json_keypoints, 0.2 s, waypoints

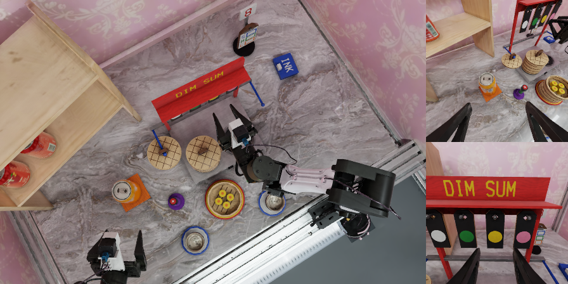R 380 -110 224, 99 -6 8, -6 -100 1, 48. L 240 261 240, 73 -46 -50, -53 -85 1, 79. Camera 186 39 1144, 15 -9 -98, -51 -86 0
{"right": {"points": [260.8, -102.6, 213.5, 382.1, -75.7, 223.3, 378.1, -143.5, 224.0]}, "left": {"points": [152.0, 316.6, 300.4, 213.5, 219.3, 240.2, 266.0, 303.6, 239.5]}}

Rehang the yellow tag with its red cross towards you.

{"right": {"points": [264.6, -101.6, 216.8, 385.4, -72.4, 229.0, 382.4, -141.2, 229.2]}, "left": {"points": [151.8, 316.8, 299.9, 212.9, 219.1, 239.6, 266.5, 303.9, 239.8]}}
